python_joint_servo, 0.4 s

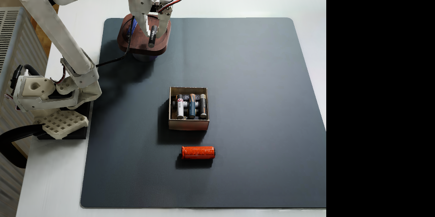R joints -36 -10 14 88 -40, 145 101 91, 0 0 -100, -99 12 0, 10. Camera 150 -281 476, 0 52 -85, 100 -1 0
arm.servo_j([-0.630, -0.166, 0.240, 1.531, -0.703])
arm.gripper.move(0.010)

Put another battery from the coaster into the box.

arm.servo_j([-0.036, -0.051, 0.209, 1.447, -0.028])
arm.gripper.move(0.003)
